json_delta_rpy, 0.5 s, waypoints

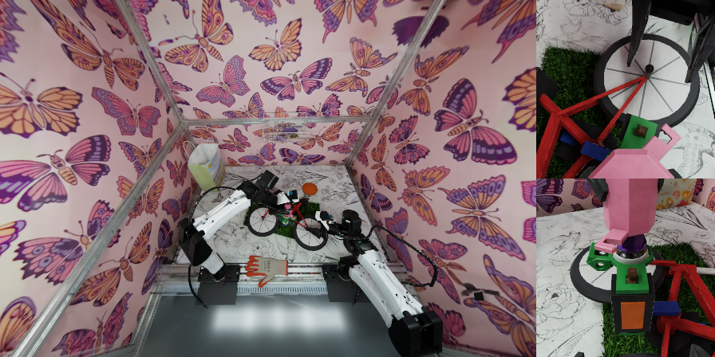R 183 -134 185, 37 89 -27, 92 -38 2, 58. L 223 -29 249, -4 -71 -71, -100 6 0, 40. Camera -116 49 883, 64 1 -77, 0 -100 -2

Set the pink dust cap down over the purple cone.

{"right": {"grip": 0.63}, "left": {"position": {"x": 0.9, "y": 0.8, "z": -16.1}, "rotation": {"roll": 0.1, "pitch": 0.0, "yaw": 0.6}, "grip": 0.00}}
